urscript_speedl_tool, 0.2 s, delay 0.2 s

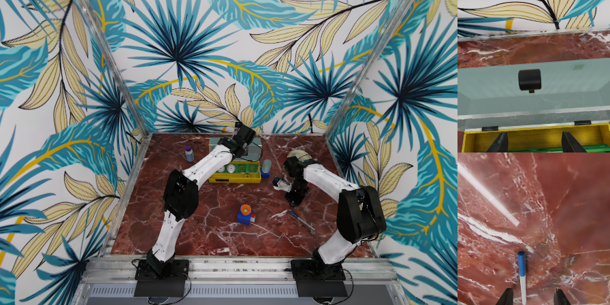R 308 823 361, 10 99 -12, 66 3 75, 34. L 43 708 602, 1 70 71, 100 4 -6, 45. Camera 889, 1 78 62, 100 -1 0

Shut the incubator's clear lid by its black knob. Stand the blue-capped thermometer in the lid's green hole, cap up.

speedl(in_tool([-0.006, -0.023, 0.017, 0.01, -0.08, -0.04]), a=5) # right
rq_move(161) # right
speedl(in_tool([-0.001, 0.007, -0.002, -0.03, 0.01, 0.02]), a=5) # left
rq_move(134) # left
